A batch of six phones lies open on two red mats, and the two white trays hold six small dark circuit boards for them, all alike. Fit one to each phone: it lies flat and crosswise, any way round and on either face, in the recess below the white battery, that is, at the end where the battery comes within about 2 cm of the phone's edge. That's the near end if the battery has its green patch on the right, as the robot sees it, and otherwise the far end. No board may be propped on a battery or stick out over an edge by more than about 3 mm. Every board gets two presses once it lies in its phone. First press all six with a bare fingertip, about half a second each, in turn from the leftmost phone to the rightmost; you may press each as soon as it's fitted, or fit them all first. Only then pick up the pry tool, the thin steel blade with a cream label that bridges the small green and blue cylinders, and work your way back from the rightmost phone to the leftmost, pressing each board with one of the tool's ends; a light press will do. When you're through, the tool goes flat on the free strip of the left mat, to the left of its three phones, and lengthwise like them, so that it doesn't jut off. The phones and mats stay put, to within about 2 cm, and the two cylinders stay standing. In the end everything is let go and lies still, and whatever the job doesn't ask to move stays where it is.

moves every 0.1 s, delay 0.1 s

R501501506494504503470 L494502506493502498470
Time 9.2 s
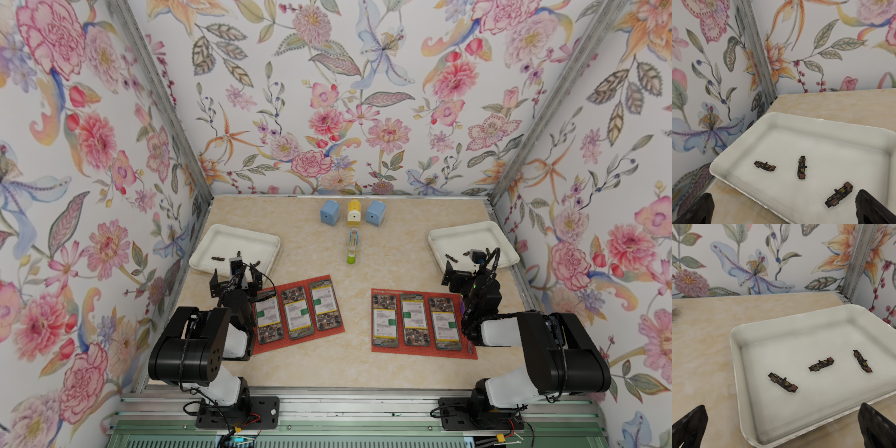C552 R599709368514526596599498486092 L427701361465510593592522532093

R502501512487507506470 L488504512486504497470
R505498518483511509484 L484503518481506495484
R504496519481513511500 L485507520477508494500
R505505513477515512500 L489520518471510493500
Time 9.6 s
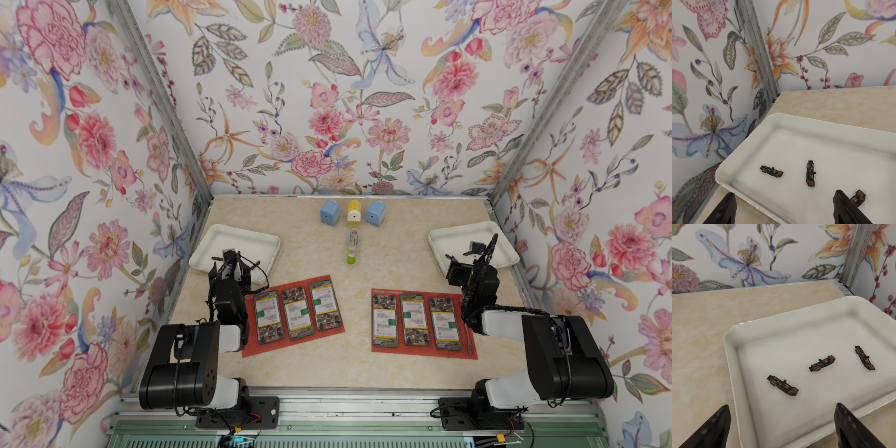C552 R599707373517535592598501481062 L421698365466518592593522530063

R506514508474515512500 L490528515467511492500
R506518506472515512500 L491526513467511492500
R506522505471515511500 L491523512469511492500
R505524504471515511500 L491526511468511492500
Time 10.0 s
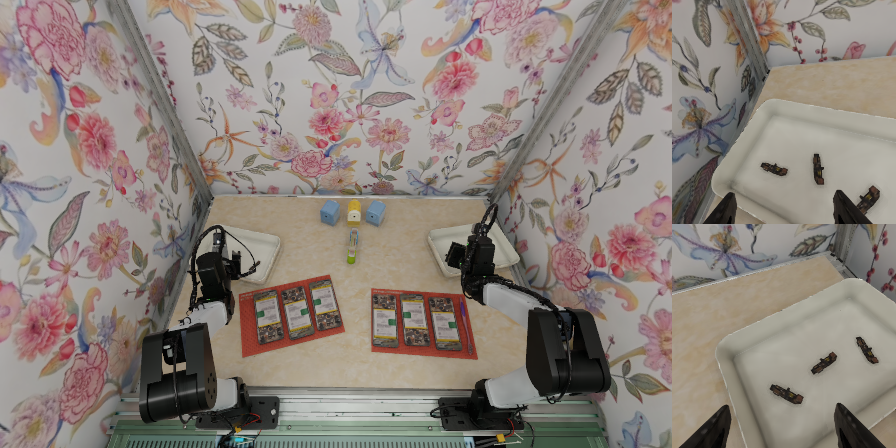C552 R600705380522555581595508469062 L415699373474542587596522518063

R505523502472516511500 L491528509468511491500
R505524500473516511500 L490525508468511491500
R505524497473516511500 L490521507470510491500
R505526494473516511500 L491522505470510492500
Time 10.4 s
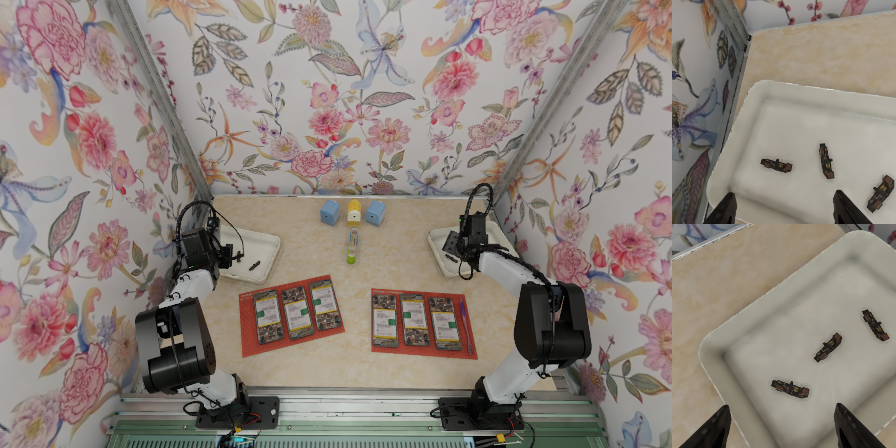C552 R600709386524575562589509455062 L409704380483565574598519505063

R504526492473515511500 L492524503470510491500
R504527488473515511500 L495529499469510491500
R502527485473515512500 L496532496469509491500
R501527483477513510500 L501533490471509491500
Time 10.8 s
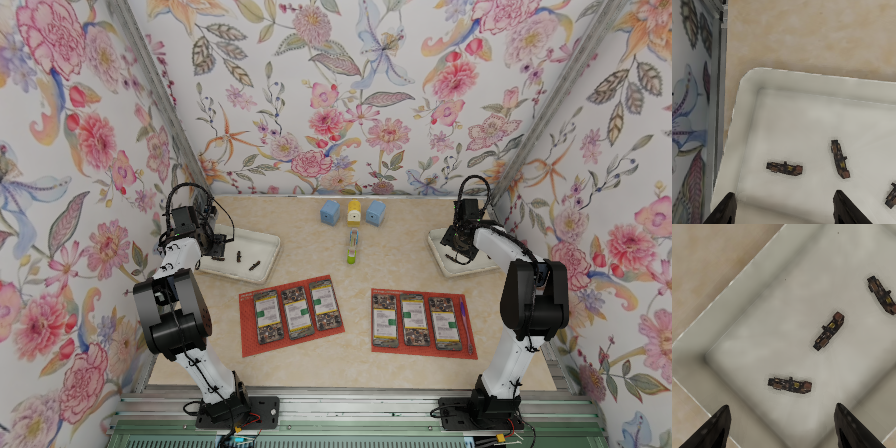C552 R601716388522589541581506442062 L403709387493582556599513494063

R500525482481510508500 L504531486474508492500
R500522482485508506500 L506527484477507492500
R500514487490506504500 L505521485482505494500
R500507492494504502500 L505516487487504495500
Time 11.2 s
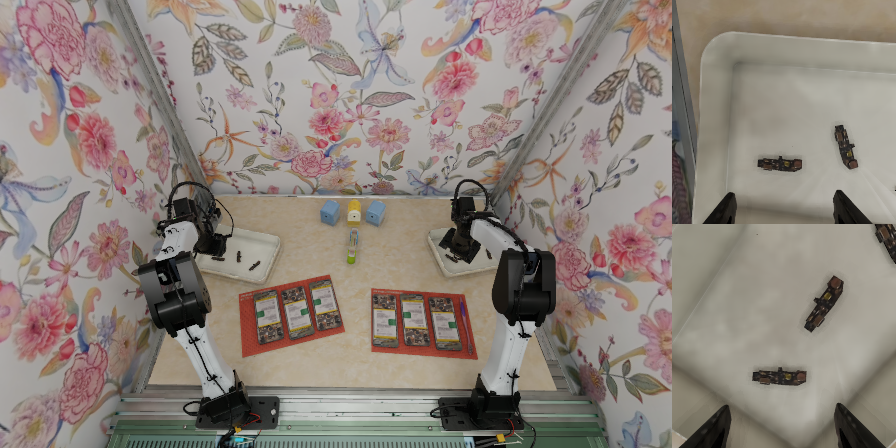C552 R601723386518595524576502434062 L403717387500593537599506485063

R501502495496503501500 L505513487490503496500
R501501497497502501500 L503511491492502496500
R501501498497502501500 L502511494493502497500
R502502497497502501500 L501512495493502497500
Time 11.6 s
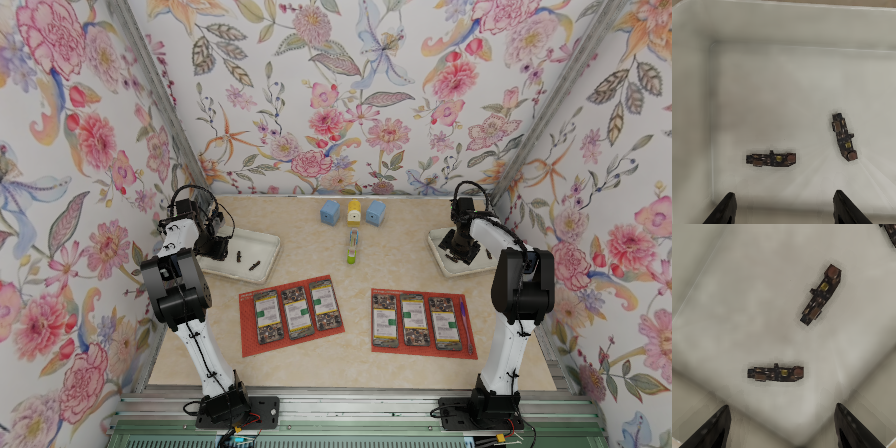C552 R601723385518596522574501433062 L404721385503596529598502482063

R502502497 L502510494494501497500
R502502497 L502506495495501498500
L501503495496501498500
L501501496497501498500
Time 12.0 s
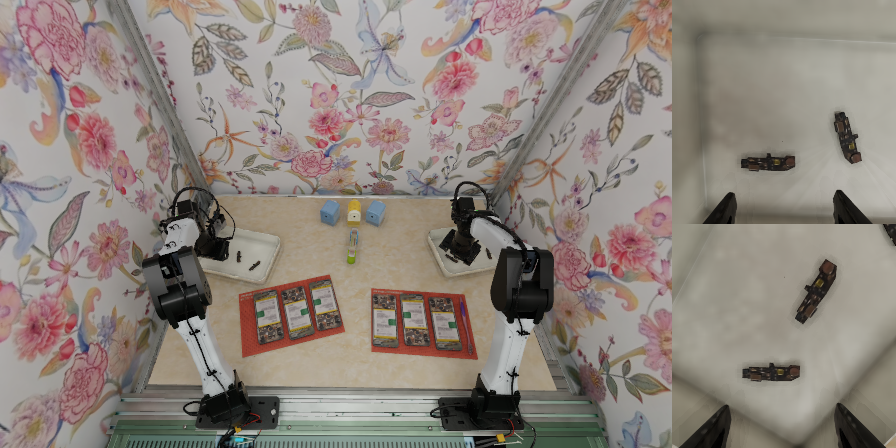C552 R601724384517597519573500432062 L404723385505597526598500481063

L501502496497501498500
L501503495497500498500
L501503496
L501502497
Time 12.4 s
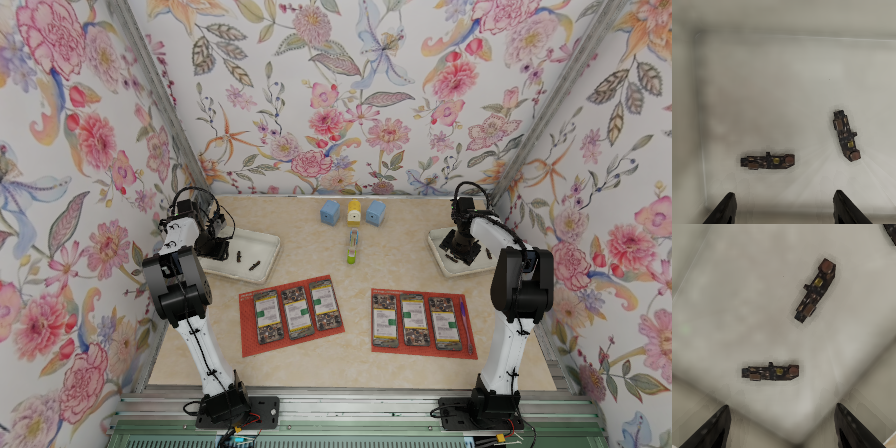C552 R601724384517597519573500432062 L404723384505597524598500481063

hold
hold
hold
hold
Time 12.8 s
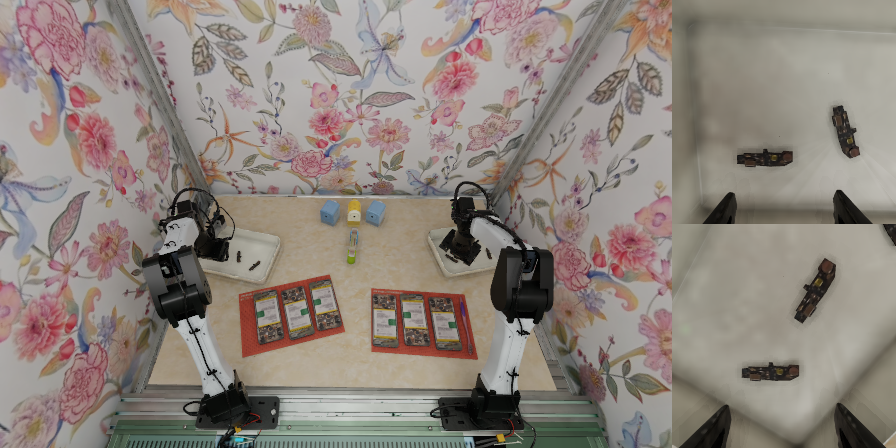C552 R601724384517597519573500432062 L404724384506597523598498481063

hold
R500506505 L495506504
R500510509 L492512507
R500511509 L491513507
R500511508 L492513506
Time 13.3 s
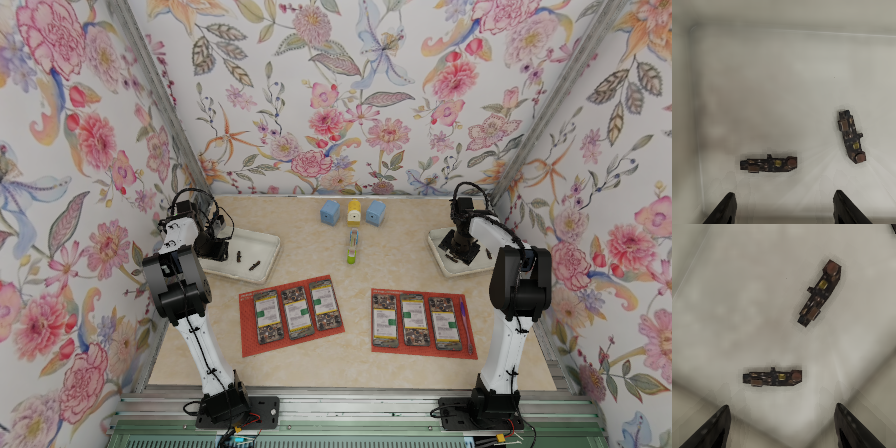C552 R601726385517597518573500432062 L403726384507597523598498481063

R500508507502499500500 L494510506501499501500
R500507508 L494507508
R500507508 L495507508
R500506506 L495505506
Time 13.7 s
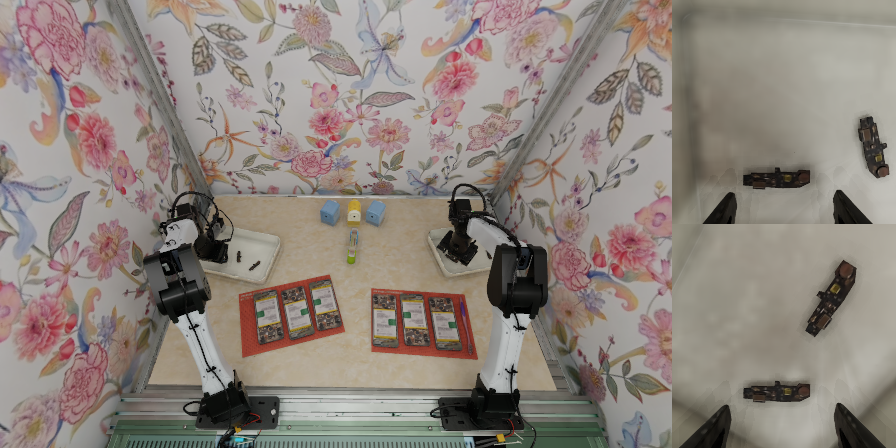C552 R601728386517597518573500432062 L401730385507597522598497482063

R500506504 L496506505
R500506504 L496507504
R500507503 L497508504
R500508502 L498508503
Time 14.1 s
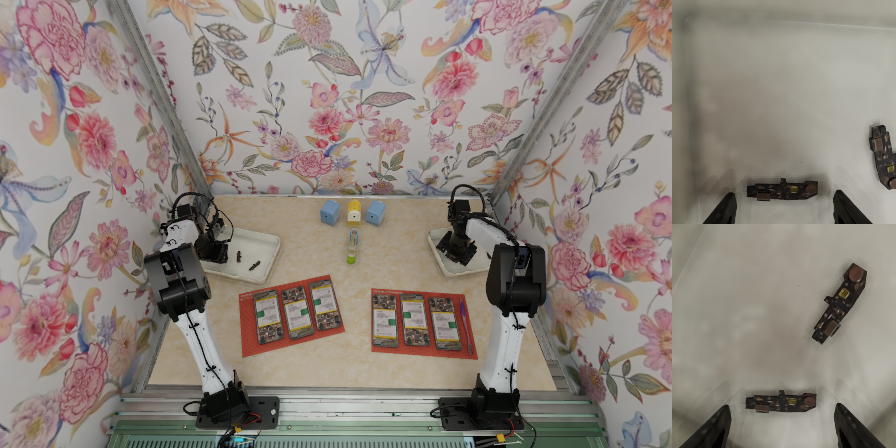C552 R601730387517597519573500432062 L401731386506597522598498482063

R500507500 L499506501
R500506499 L499506500
R500505498 L499506499
R500505497 L500506499
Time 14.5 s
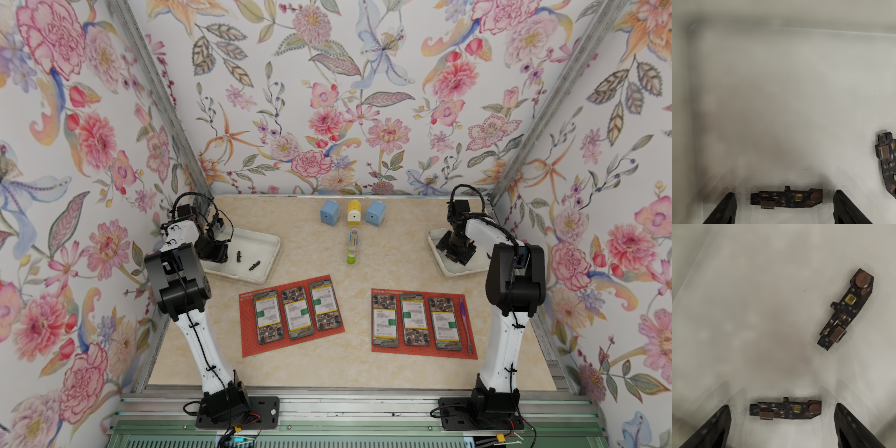C552 R601730388517597520573501432062 L400732387506597524598498482063

R500505497 L500506498
R500505497 L500505498
R500504497 L500505498
R500502499 L501505497
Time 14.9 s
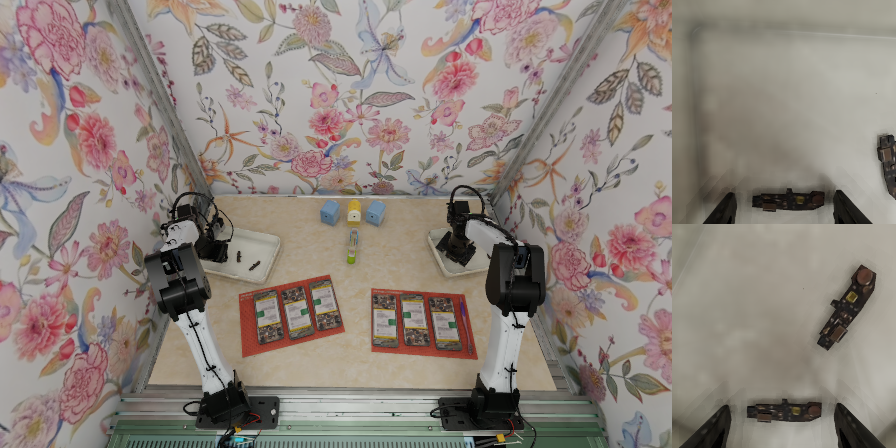C552 R601731388517597519573501432062 L400732388506597524598499482063

L501505496
L501505496
L501505496
L501505495
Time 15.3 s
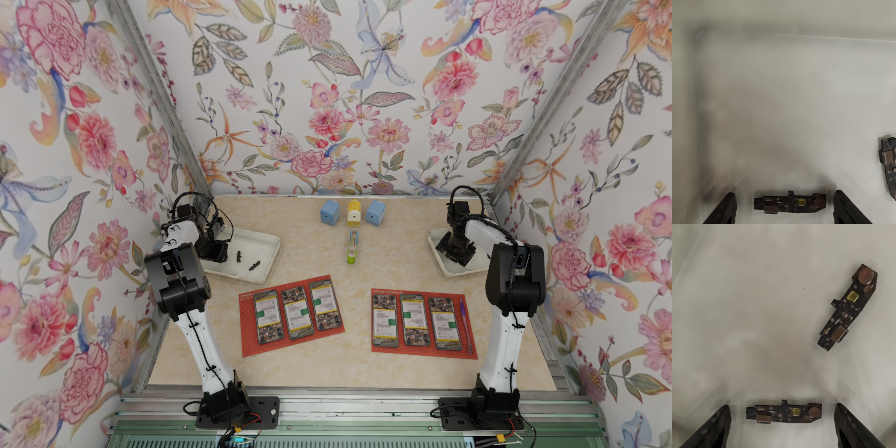C552 R601732388517597520573501432062 L400732388505597525598499482063

L501505495
R500502499 L501500495
R500503499 L502496495
R500503499 L502494495
R500503499 L502496493
R500503499 L503497492499499500500
R500503498 L503500492
R500503498 L502503492
R500503499 L503505492
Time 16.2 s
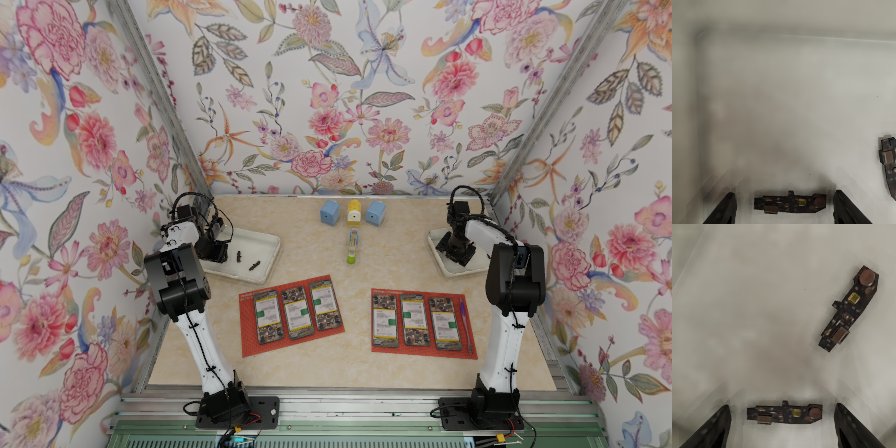C552 R601732388517597520574501432062 L400732388505596527598500482063

R500503498 L503505492497499499500
R500503498 L503504492497499499500
R500503498 L503505491496499499500
R500503498 L503505491496499499500
R500503498 L503505491496499499500
R500503499 L503505491496499499500
R500503499 L503505491496499499500
R500503498 L503505491496499499500
R500503498499500500478 L503505491496499499478
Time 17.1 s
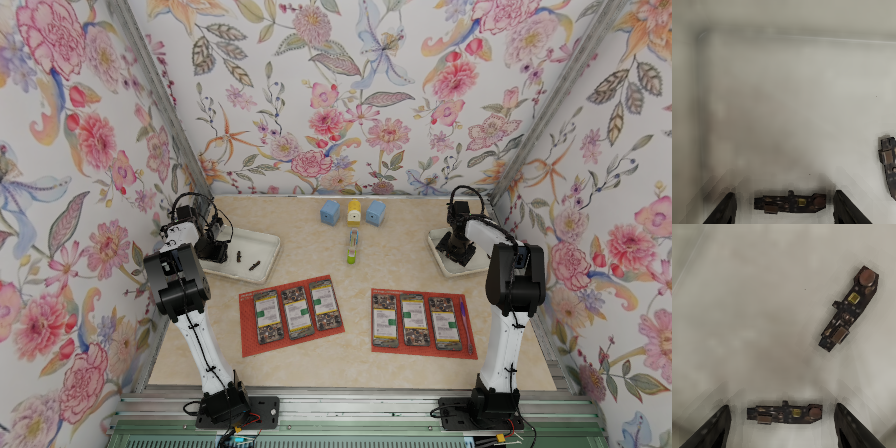C552 R601732388517597520574501432062 L400732388505596527598500482063

R500503498499500500478 L503505491496499499478
R500503498499500500488 L503505491496499499488
R499503498499500500494 L503504491496499500495
R499503498499500500494 L503504491496499500495
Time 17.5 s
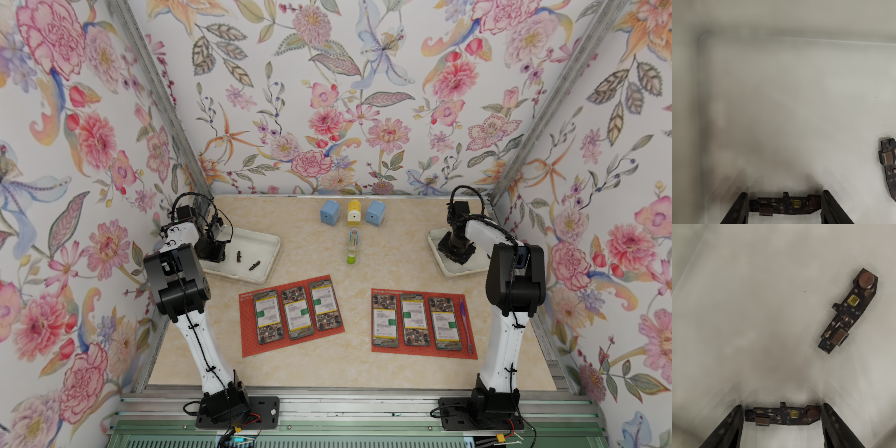C552 R601732388517596520574501432046 L400732388505596528598500482046

R499503498499500500494 L503505491496499500495
R499490498499499500504 L503493491496499500505
R499478498 L503482491496499500500
R498455497499495500500 L503462491496496499500
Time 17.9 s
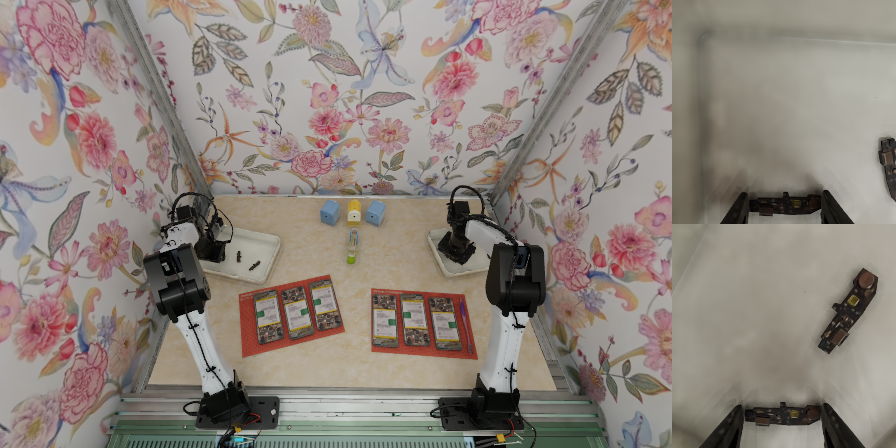C552 R601732388517596520574501432046 L400732388505596528598500482046

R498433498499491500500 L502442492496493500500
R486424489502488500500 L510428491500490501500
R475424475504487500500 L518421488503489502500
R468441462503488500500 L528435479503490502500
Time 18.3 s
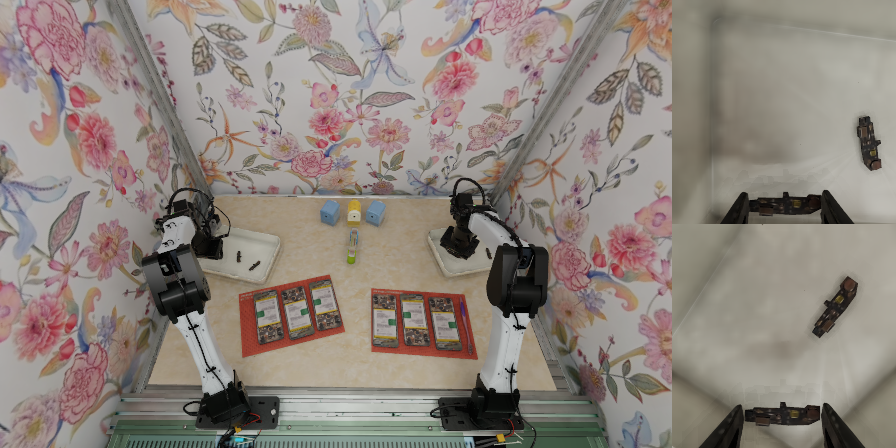C552 R601721386516597518578499438046 L401723385506597522599496489045

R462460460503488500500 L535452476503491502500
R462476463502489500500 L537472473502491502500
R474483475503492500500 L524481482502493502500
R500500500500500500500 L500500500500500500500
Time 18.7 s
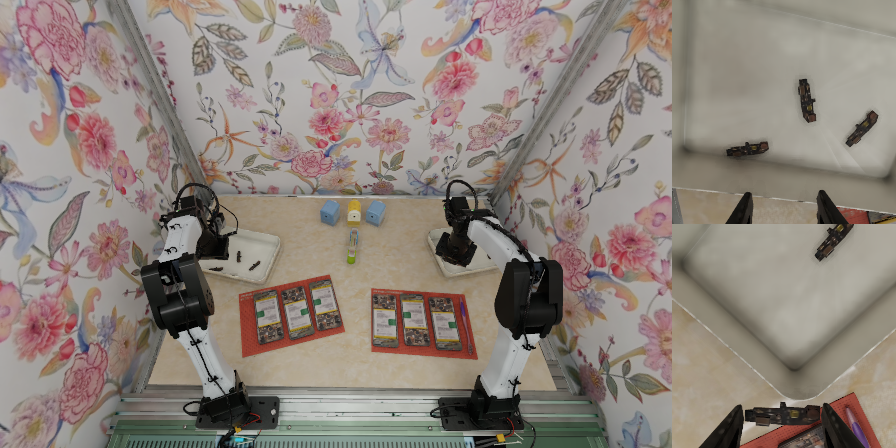C552 R590714372514598516585497448046 L412714375505598519600496496041

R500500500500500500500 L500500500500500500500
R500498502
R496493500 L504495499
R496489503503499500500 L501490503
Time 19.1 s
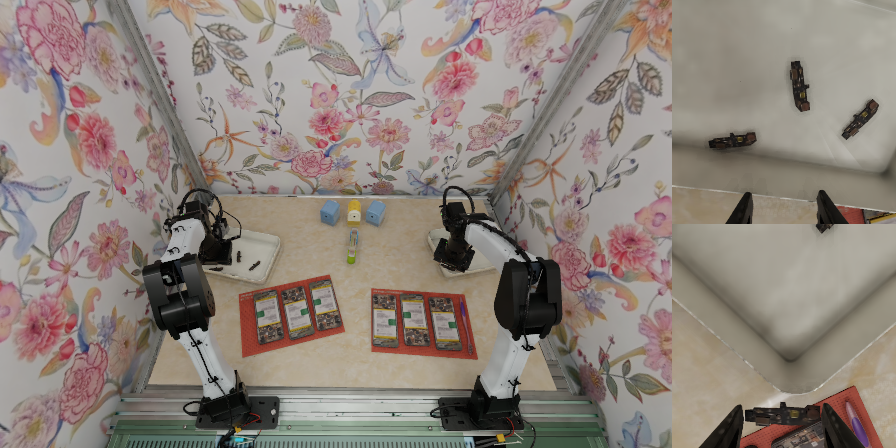C552 R590717370514598513585495448046 L413717373506599516600495497041

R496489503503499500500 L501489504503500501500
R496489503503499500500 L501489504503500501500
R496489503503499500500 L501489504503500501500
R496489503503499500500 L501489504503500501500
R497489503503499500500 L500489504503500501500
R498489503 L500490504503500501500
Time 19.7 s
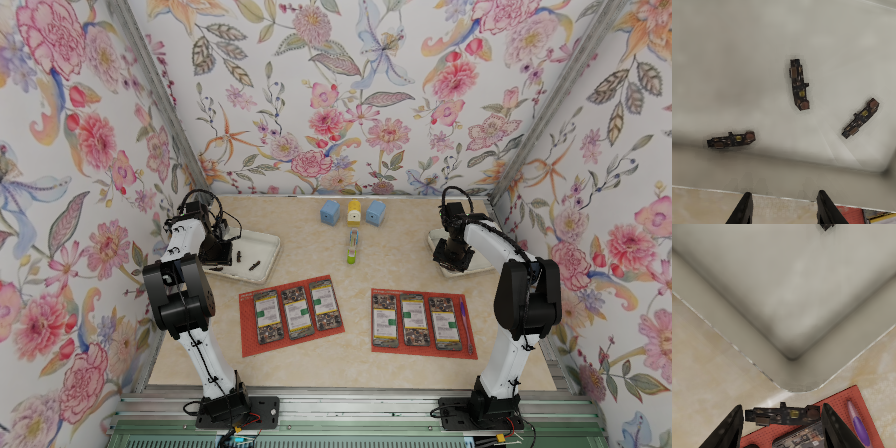C552 R589717370514598513586495449046 L413717373506599516600495497041

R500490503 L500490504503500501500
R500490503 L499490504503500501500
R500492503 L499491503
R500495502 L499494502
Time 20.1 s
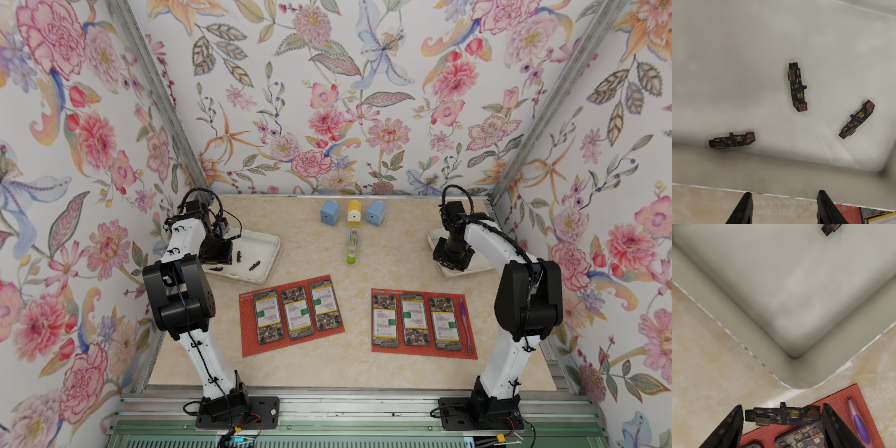C552 R589715371513598515586496449046 L413715374505598517600495497041

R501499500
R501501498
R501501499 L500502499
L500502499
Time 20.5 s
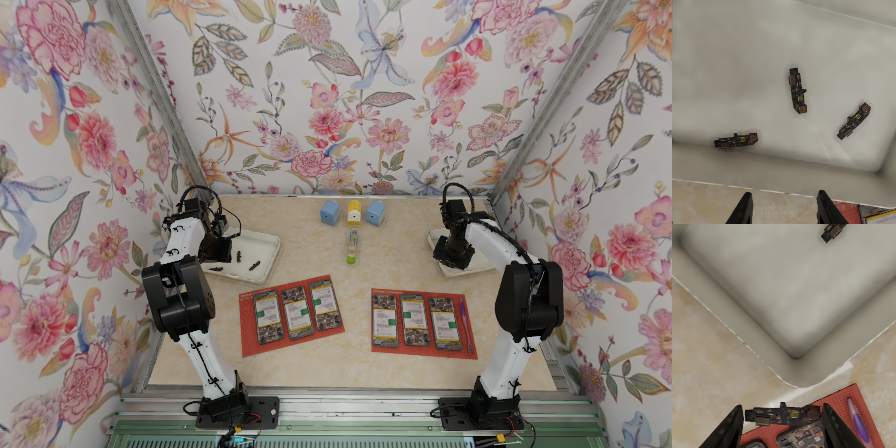C552 R589714371513598516586497449046 L413714374505598519600496497041

L500502499
R494496494502499500500 L490502504495499501514
R488490489503497500500 L480501508492498502514
R479482482506495501500 L471507511488497503508
R474478479508494501500 L469521505483497502500
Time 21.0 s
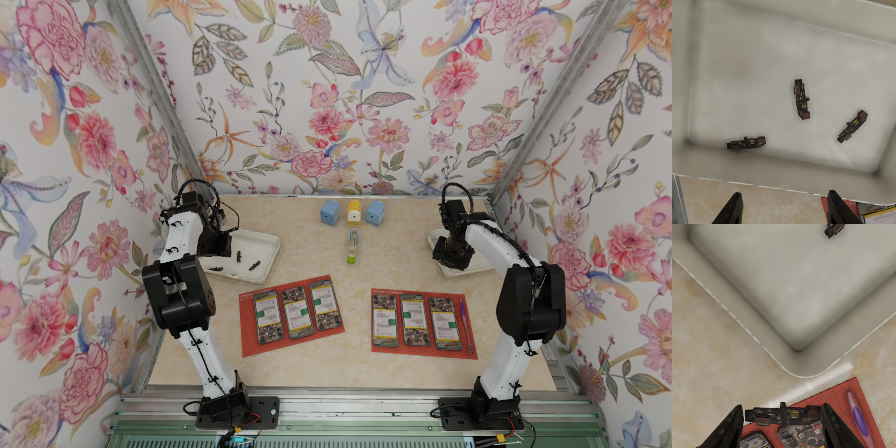C552 R587712369513598518587498451046 L411709379503598520600498497055

R477483481507496501500 L473529495480497501500
R477493479504496500500 L482532488482498500500
R477504475501496500500 L490532485486499500500
R475510469499496499500 L494532486489500499500
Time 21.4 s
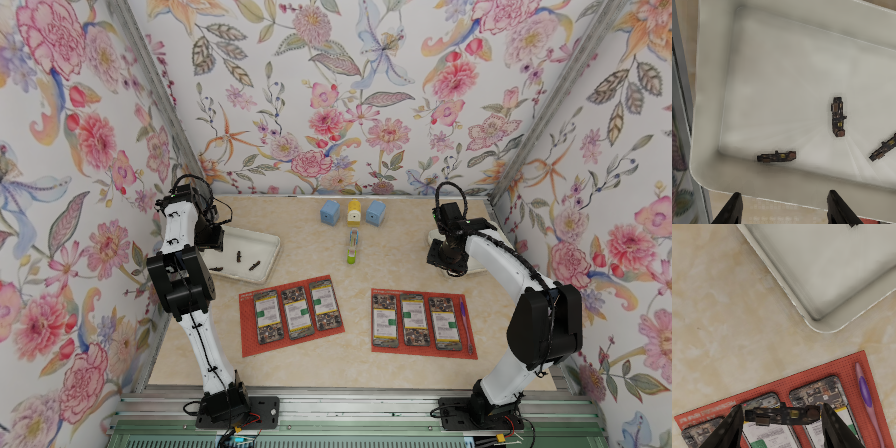C552 R578704362509596526591502459046 L403713382500600510600500501055

R482509477 L494529490492500499500
R482508479501498499500 L495532491492500499500
R481510477501498499500 L496533491493501499500
R476513470501497499500 L497534492493501499500
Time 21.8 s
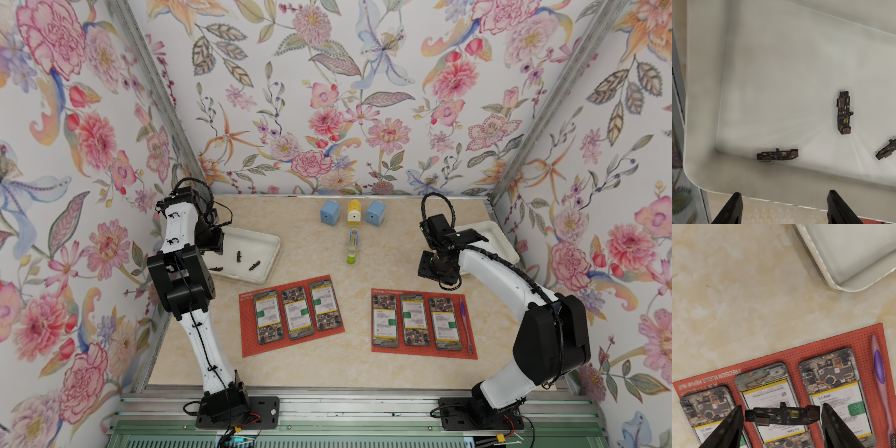C552 R570705353508596526594501466046 L403715381500600507600500502055

R482510479 L497532492494501499500
R483512481502499500500 L496528494494501499500
R482516480502499500500 L496525494494501499500
R477521473501497499500 L496523494495501500500
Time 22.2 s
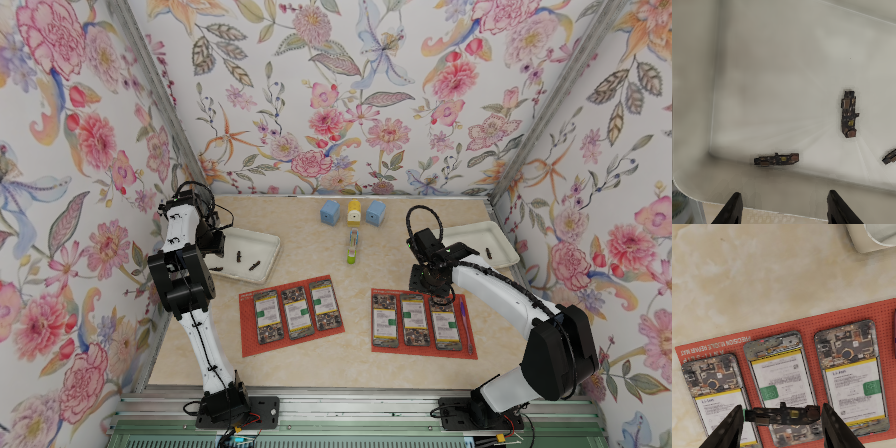C552 R562707344506596526596501473046 L403718381500600506600500502055

R482516480 L496521494495500500500
R483516482502499500500 L496521494495500500500
R482517481503499500500 L497519494495500499500
R477521474502497499500 L498514494496500499500
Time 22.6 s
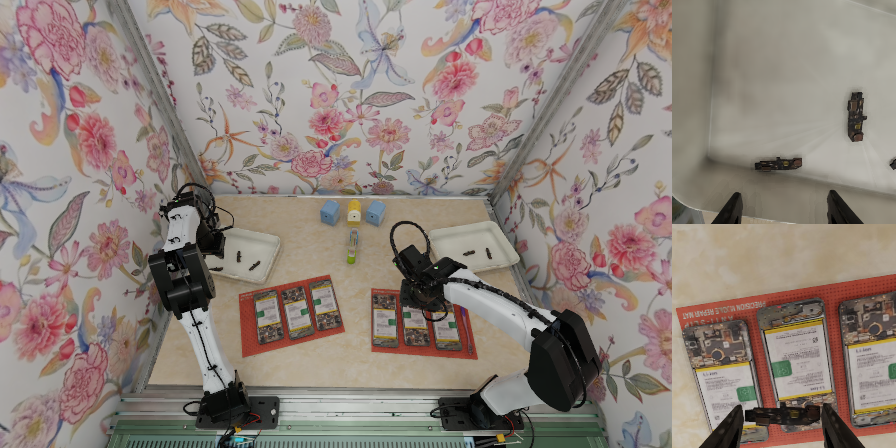C552 R555711335505596526598501480046 L402721380500600504600500502055

R482517481 L499507496
R483516484502500500500
R485517484502500500500 L501498501
R484518481502499499500 L501498501
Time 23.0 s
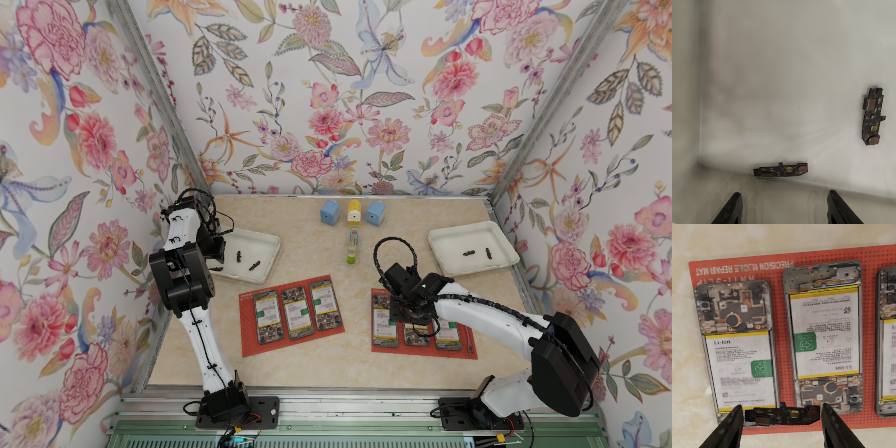C552 R548715328503596527599501487046 L402724379501600501600499502055

R485518482501499499500 L501498501
R491514490 L501498500
R494514493501503499500 L501498500
R497515493501503498500 L501498501
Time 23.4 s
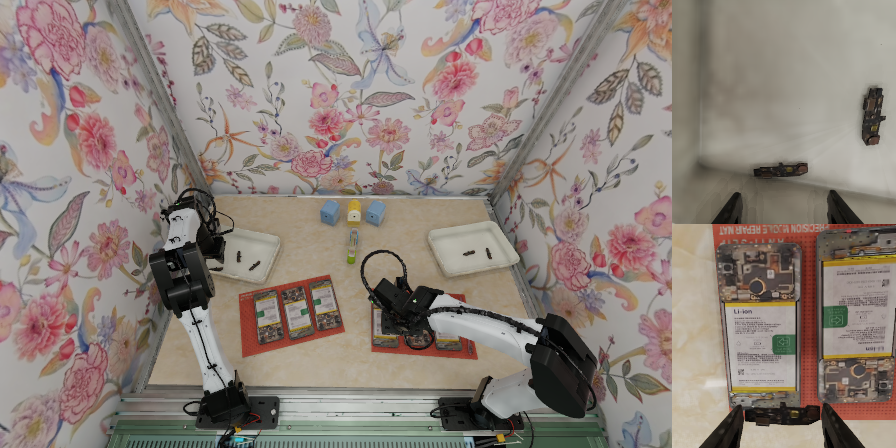C552 R542717322500596528600502492046 L402724379501600501600499502055

R497516492500502498500 L501498500
R498517493500502497500 L500498500
R499516494500503497500 L500498500
R499517494500503497500 L500498500
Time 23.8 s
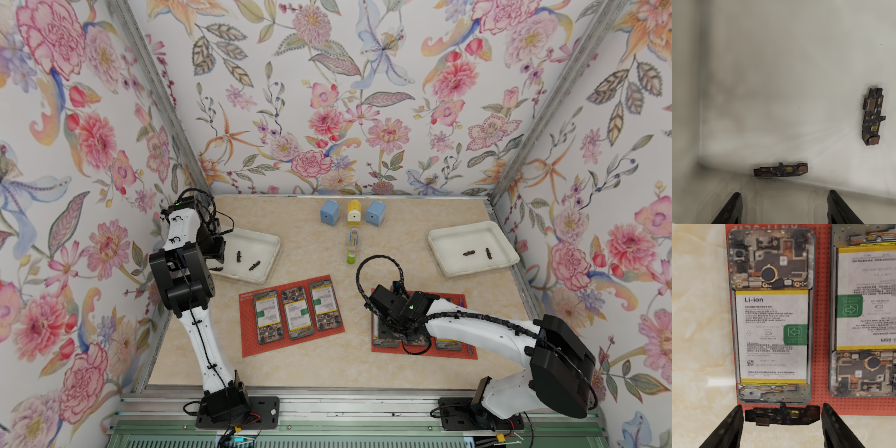C552 R539718319499596528600503494046 L402724379501600501600499502055

R500517494500503497500 L501498500
R501516495500503497500 L500498500
R503515498500503496500
R504514499500503496500
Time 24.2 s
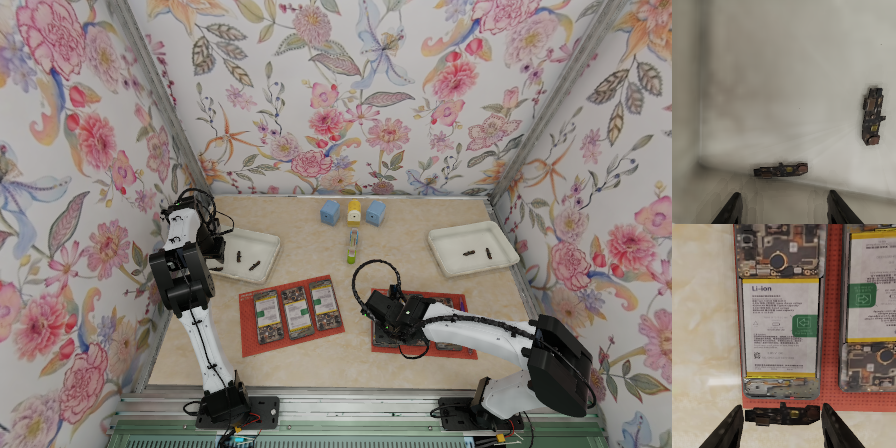C552 R537719317498596529600503494046 L402724379501600501600499502055

R506514500500503496500 L500498500
R505513500500502497500
R505512501500502497500
R505512500500502497500
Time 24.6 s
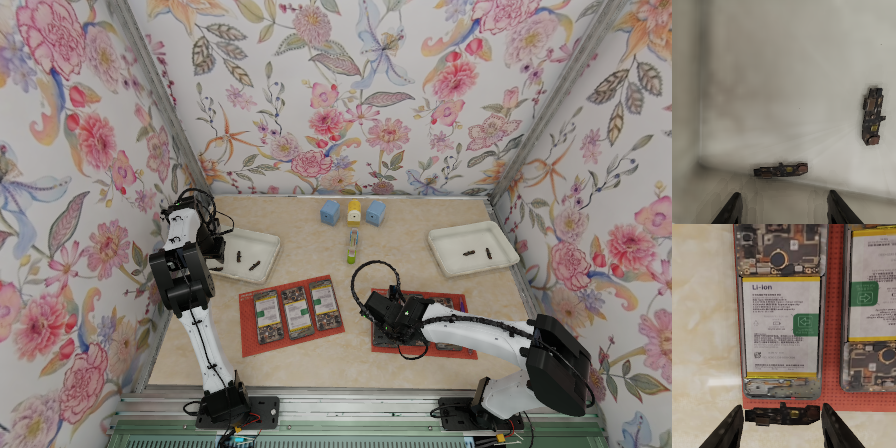C552 R537720317499596529600503494046 L402724379501600501600499502055

R505510500500502497500
R503507501
R501503501
hold
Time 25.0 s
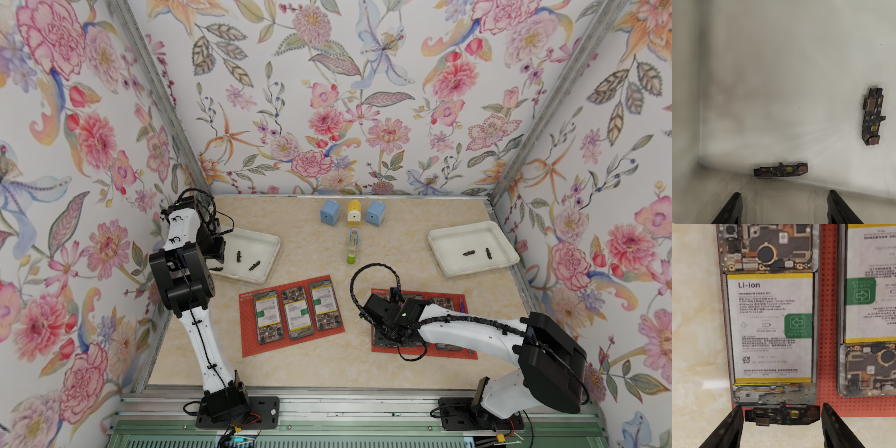C552 R539722317502596529600500492046 L402724379501600501600499502055

hold
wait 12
R498506495498500500500 L499504500
R495511492 L499509499499500500500
R494511492 L499510499
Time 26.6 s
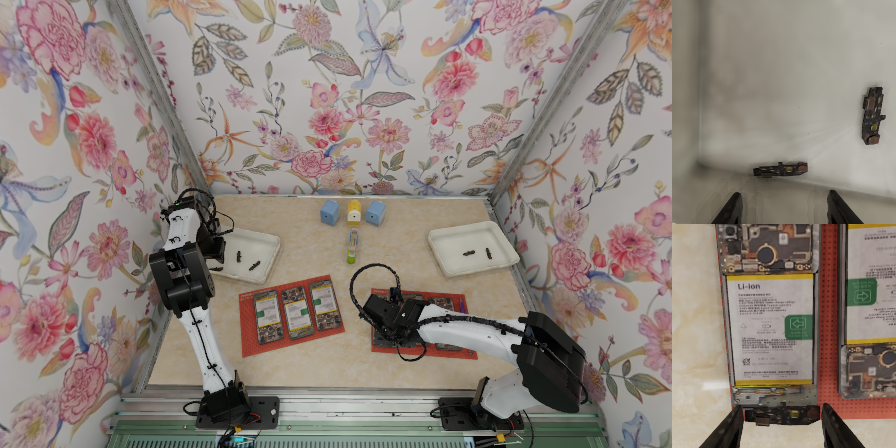C552 R539723317503596528600500492046 L402724379501600501600499502055

R493512494498502501500 L499513498
R493511497499502502500 L498516498
R493511498499502502500 L498517498499499500500
R494508498499501502500 L497512500
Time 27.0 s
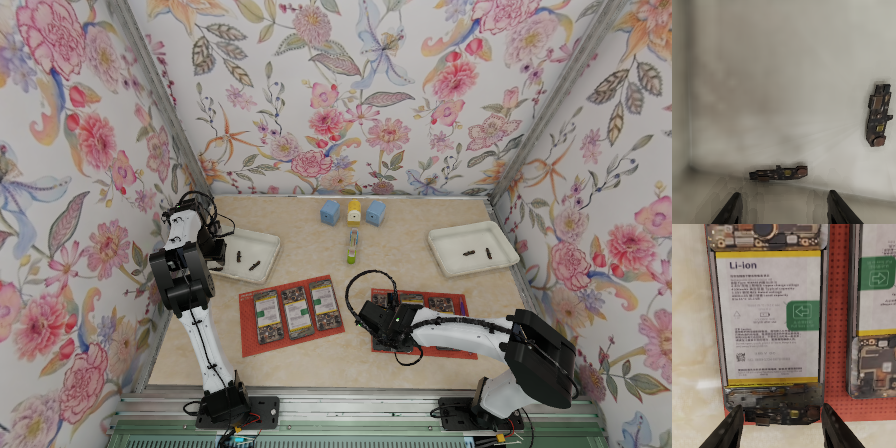C552 R538727315505596527600497492046 L402727378501600500600499502055

R494506500499501503500 L497512500
R495506500499501503500 L497514498
R496507499499501503500 L497515497
R496506499 L496514498
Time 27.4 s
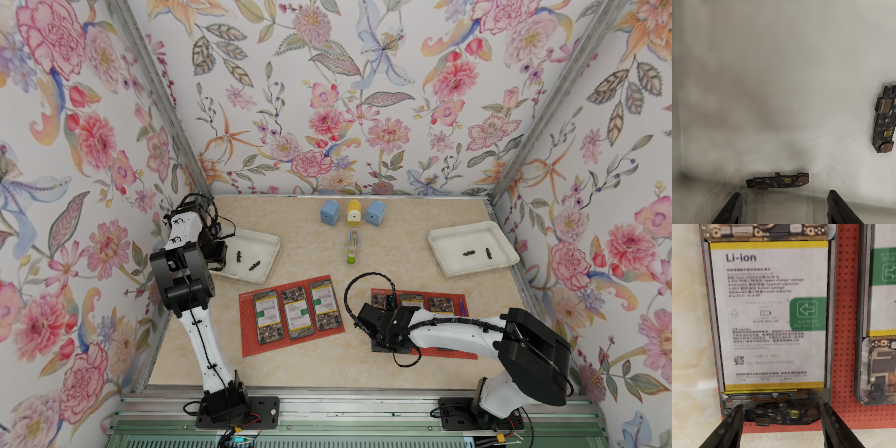C552 R538730314505596527600498492046 L402729377501600499600499502055

R496503499 L496513499
R495501500 L497511499
R495501500 L497508499
R496501499 L497506499
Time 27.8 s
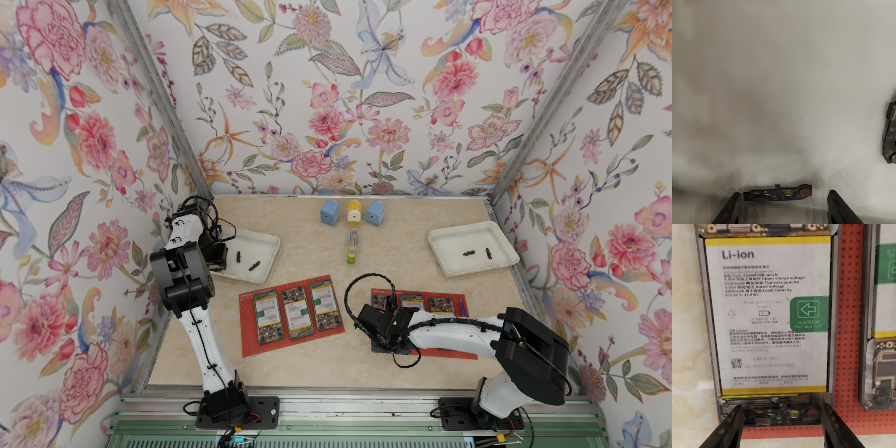C552 R537730315504596527600498491046 L402731377501600500600499502055

R496501499 L497505500
R497500499 L497505499
R498500499 L497505499
L498505499
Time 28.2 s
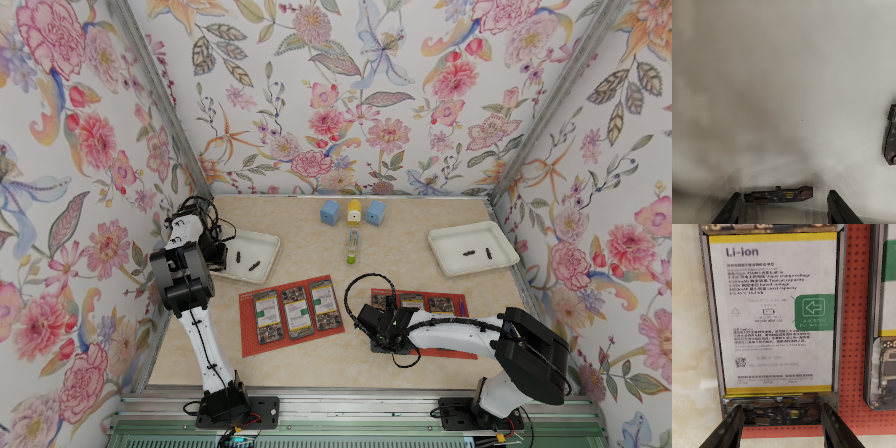C552 R537731314503596526600499491046 L402731377501600500600499502055

L499504499
L499503499
L500503499
L500502499
